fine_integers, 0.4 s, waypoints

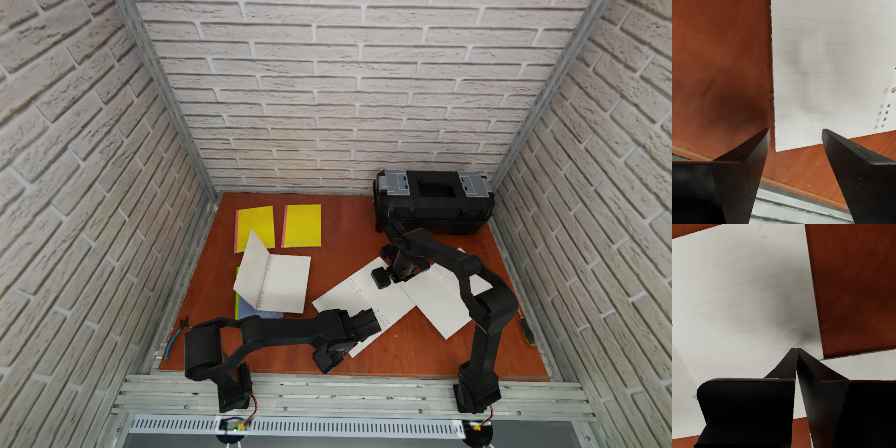R 338 -153 29, 6 2 -100, 41 -91 0, 0. L 129 7 32, 20 -21 -96, 58 -76 29, 48. Camera -122 52 890, 63 0 -78, 1 -100 1
33832,-15308,2904,-30624,-6505,-1015,0,12854,693,3227,27126,9288,1700,4787

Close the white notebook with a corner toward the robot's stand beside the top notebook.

33842,-15522,2154,-30677,-6494,-1010,0,12929,423,2794,27043,9386,1846,4779
